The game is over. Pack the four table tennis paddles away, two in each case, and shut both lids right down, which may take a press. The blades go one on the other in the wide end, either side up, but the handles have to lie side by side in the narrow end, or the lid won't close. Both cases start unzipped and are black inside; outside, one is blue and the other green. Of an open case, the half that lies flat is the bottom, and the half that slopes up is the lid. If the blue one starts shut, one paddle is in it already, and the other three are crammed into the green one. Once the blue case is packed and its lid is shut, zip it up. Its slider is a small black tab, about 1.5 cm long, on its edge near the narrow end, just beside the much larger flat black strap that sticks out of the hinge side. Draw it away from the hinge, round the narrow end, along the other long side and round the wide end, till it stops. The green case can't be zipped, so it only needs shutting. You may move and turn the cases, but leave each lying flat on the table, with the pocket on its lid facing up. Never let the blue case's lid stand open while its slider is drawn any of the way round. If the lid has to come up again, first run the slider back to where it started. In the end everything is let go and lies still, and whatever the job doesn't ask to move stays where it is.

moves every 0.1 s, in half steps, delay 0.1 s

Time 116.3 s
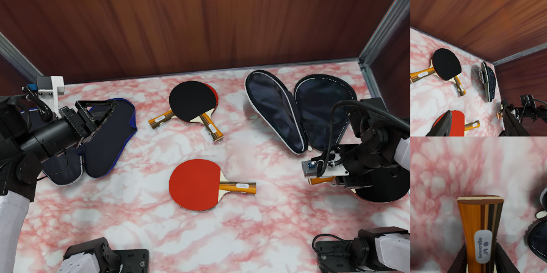C563 R569667298484599501491498600028 L441611325561535571560421488057

R492508494496492504490
R492506496496492504490
R492506496496492504490
R492506496496494502490
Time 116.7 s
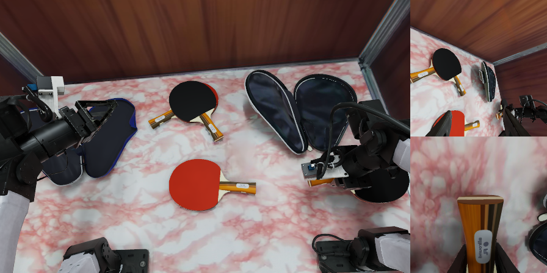C563 R569667298483599500490498599028 L441611325561535571560421488057

R492506496496494502490
R492506496496494502490
R494506496496496502490
R494506496496496502490
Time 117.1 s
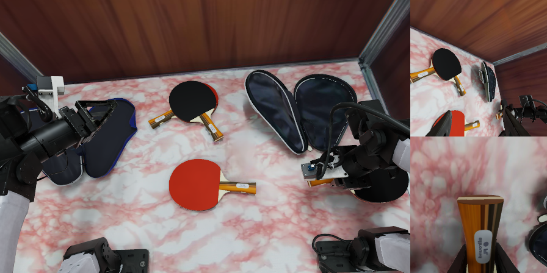C563 R569667298483599500489498599028 L441611325561535571560421488057

R494506496496496502490
R494506496496496502490
R494506496496496502490
R494506496496496502490
R496504498
hold
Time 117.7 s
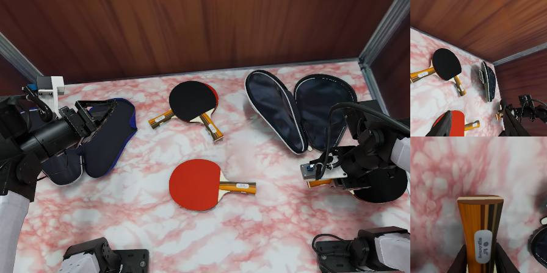C563 R568668298483599498489500599028 L441611325561535571560421488057

hold
hold
hold
R498522500498498498490
R500546500498498496490
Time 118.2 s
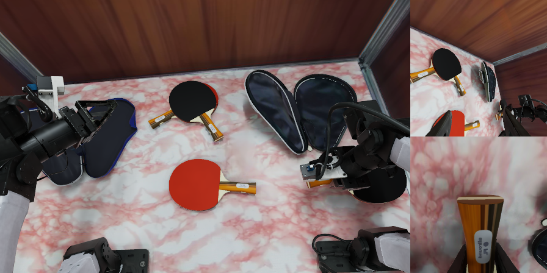C563 R568669298483598499488499599028 L441611325561535571560421488057

R502554494496500494490
R504548490494502494490
R506538494496502494490
R508536496498504494490
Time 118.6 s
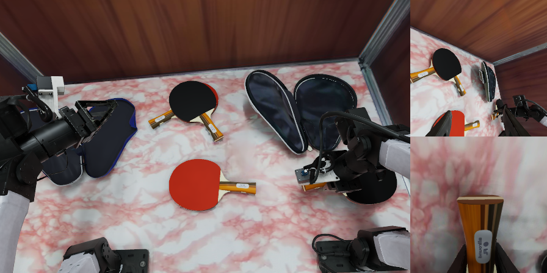C563 R567677298483598497486501599028 L441611325561535571560421488057

R510522496498504494490
R510510496496504494490
R508504498498504494490
R508502500498504496490
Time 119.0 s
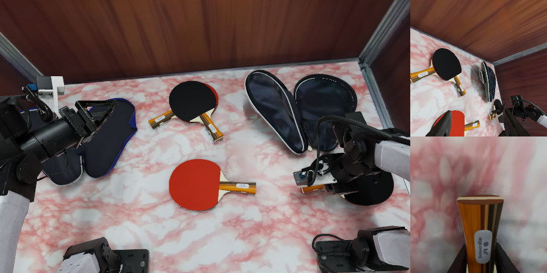C563 R567680298483599496486501599028 L441611325561535571560421488057

R508502500
R508502500
R508502500
R508502500
R508502500
R506500500
R504500500
R504498502
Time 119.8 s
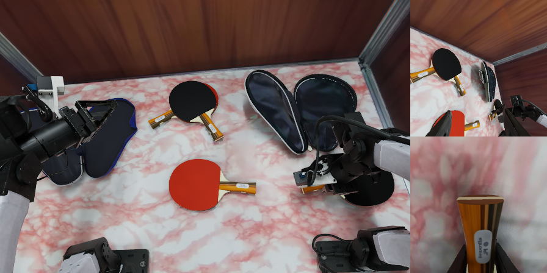C563 R568680297484599496486502599028 L441611325561535571560421488057

R504498500
R504498502
R504498502
R504498502
R504498502
R504498502
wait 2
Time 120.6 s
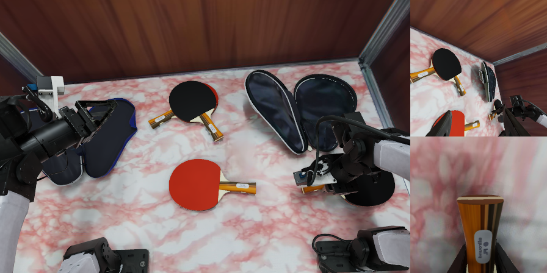C563 R568680297485599496487502599028 L441611325561535571560421488057

hold
hold
R500498504502500500514
R500498504502500500509
R500498502502500500507
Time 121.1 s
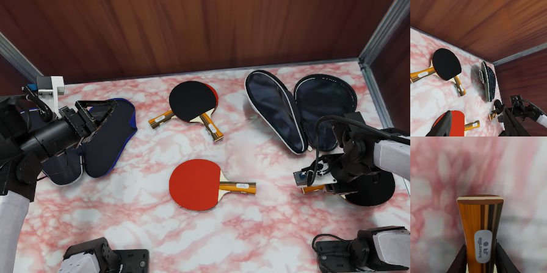C563 R568680297485599496487502599038 L441611325561535571560421488057

hold
hold
hold
R496456510506500502500
R495416518512500503500
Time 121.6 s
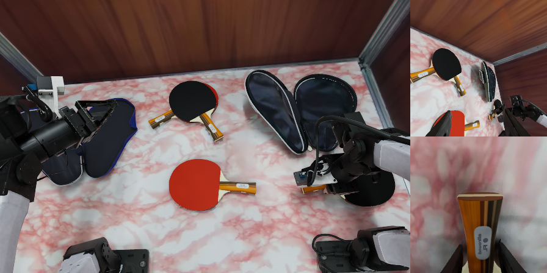C563 R569679297486599495487504599037 L441611325561535571560421488057

R472392535514504501500
R452394540512506499500
R408428500502518494510
R378454463498528492510
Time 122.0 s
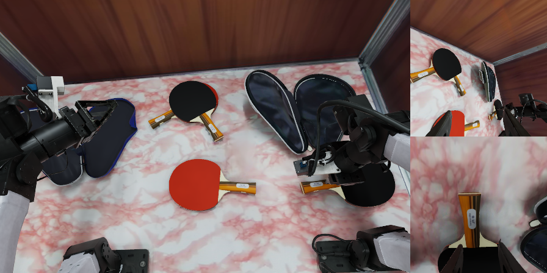C563 R561663300487599500486498599042 L441611325561535571560421488057

R358476462496536490509
R350486485496544490505
R346492507496544492500
R343496511498540492500
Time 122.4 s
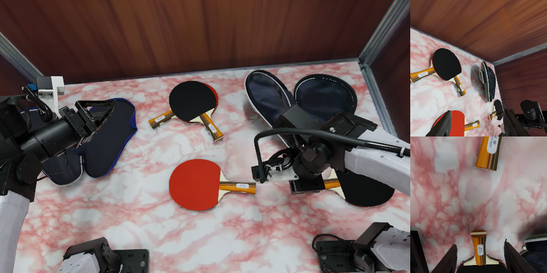C563 R536660295493600498495502600051 L441611325561535571560421488057

R345490517502532496500
R349490515504528500500
R395520509502522500500
R436548503502516498500
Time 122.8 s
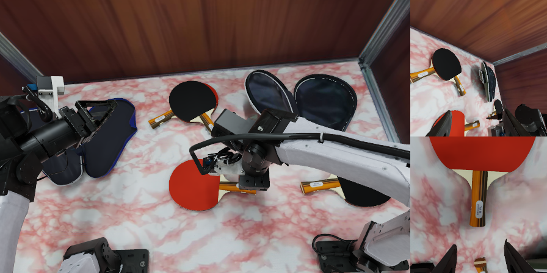C563 R511659297492600500507501600051 L441611325561535571560421488057

R474558501500510496500
R488554497
R500540490
R505530486496498494500
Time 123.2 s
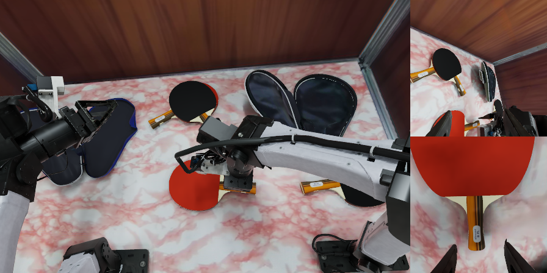C563 R508666299492600502513499599051 L441611325561535571560421488057

R503522488496498494500
R501520488498496496500
R501520488498496496500
R503518488498496496500
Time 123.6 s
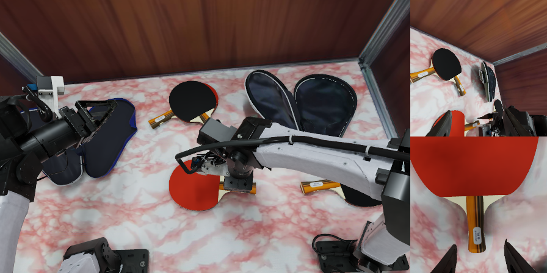C563 R508666299492600502513499599051 L441611325561535571560421488057

R503518488498496494500
R503516488498496496500
R503516488498496496500
R503516488496496496500
R501516488498496496500
R501516488498496496500
R501516488498496496500
R501516488498496496500
R501516488498496496500
R502514490
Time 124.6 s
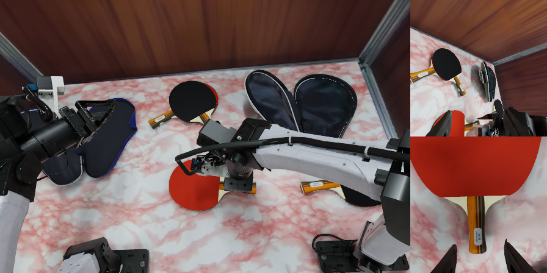C563 R508667298493600501512499599051 L441611325561535571560421488057

R502510494
R502506498
hold
hold
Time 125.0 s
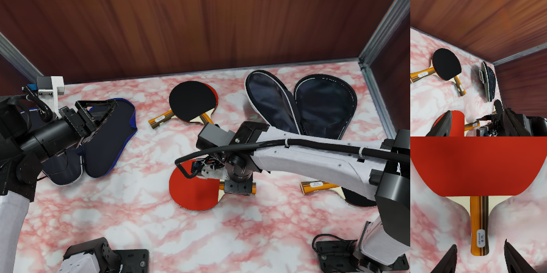C563 R508668297494600501511500599051 L441611325561535571560421488057

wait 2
R498522500
R498542500
R502552496
R506548494
R502538496
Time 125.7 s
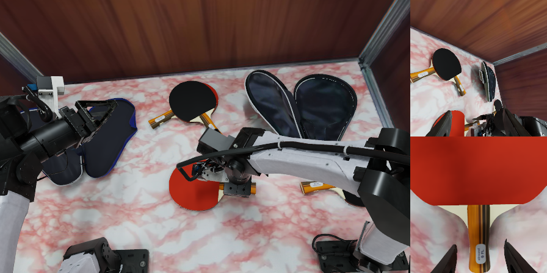C563 R508676297494600501511500599051 L441611325561535571560421488057

R502534498
R502522498
R502510498
R500500500498500500460
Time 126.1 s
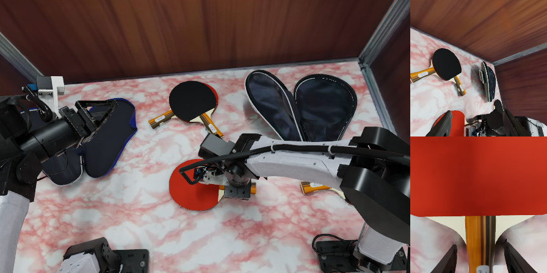C563 R508681297494600501511500599051 L441611325561535571560421488057

R498498502500500500460
R498498502500500502470
R498498502500500500472
R498498500500500500472
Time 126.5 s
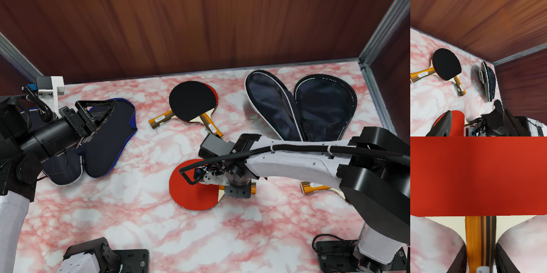C563 R508681297494600501511500599029 L441611325561535571560421488057

R498498502500500500472
R492454504502500504490
R486412507504500508490
R487382515506500510490
R483364527509498516490
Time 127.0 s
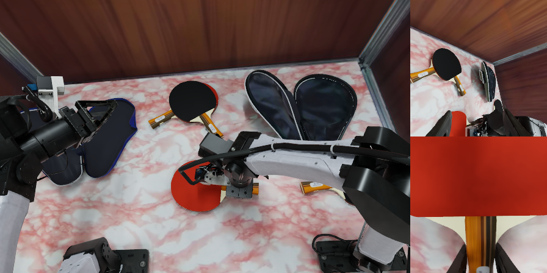C563 R511676296500600498511502599029 L441611325561535571560421488057

R495358532511510521490
R515362529511522519490
R557366527507536514490
R583368528507548512490
